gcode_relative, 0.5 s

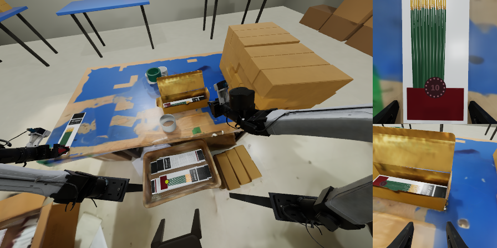R 413 -70 129, 79 45 -43, 50 -87 0, 43. L 137 728 14, 39 9 -92, 22 -98 -1, 91. Camera 31 17 528, 52 8 -85, 8 -100 -4

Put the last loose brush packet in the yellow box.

T1 G91 G1 X0.0 Y0.0 Z0.0 A0.0 B0.0 C0.0 S42.6
T2 G91 G1 X1.3 Y3.7 Z4.2 A0.6 B-0.2 C0.2 S66.6
